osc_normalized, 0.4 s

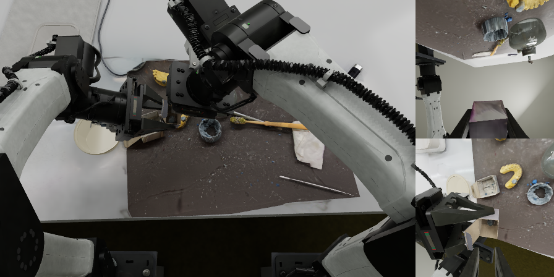R 260 57 200, 8 45 -89, 4 -89 -45, 18. L 269 86 145, 5 -87 -48, 99 -1 12, 35. Camera 3 6 698, 38 1 -93, 1 -100 -1

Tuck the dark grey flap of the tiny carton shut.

[0.018, 0.171, 0.121, 0.019, -0.008, -0.011, 1.00, 0.000, 0.000, 0.000, 0.000, 0.000, 0.000, 0.30]
